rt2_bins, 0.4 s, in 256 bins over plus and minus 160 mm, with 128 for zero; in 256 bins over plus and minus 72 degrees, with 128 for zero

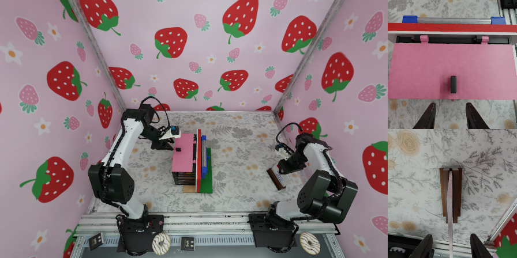R 212 -408 116, 0 0 -100, 26 -97 0, 44. L 290 165 246, -1 -62 -78, -100 4 -2, 35. Camera -117 65 878, 62 -1 -78, -1 -100 0

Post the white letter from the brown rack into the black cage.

0 128 128 137 128 128 128 255 127 100 142 128 128 128 158
